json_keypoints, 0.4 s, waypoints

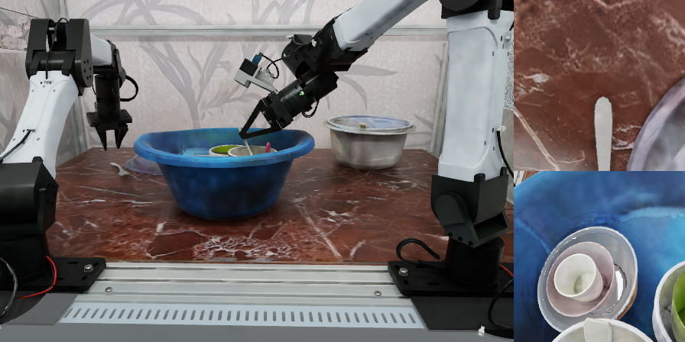R 265 11 155, -8 82 -57, 98 -3 -18, 11. L 534 398 62, 22 15 -96, 58 -82 1, 30. Camera -438 -30 303, 95 3 -31, 3 -100 0
{"right": {"points": [274.1, -88.0, 222.7, 249.6, 11.0, 157.5, 279.8, 10.0, 152.0]}, "left": {"points": [507.3, 380.2, 177.3, 548.7, 378.1, 62.0, 519.7, 418.9, 61.7]}}

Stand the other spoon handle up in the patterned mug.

{"right": {"points": [280.4, -88.4, 208.3, 261.7, 11.2, 143.3, 281.5, 10.8, 140.1]}, "left": {"points": [508.2, 381.9, 177.4, 550.8, 380.2, 62.3, 521.1, 422.1, 62.2]}}
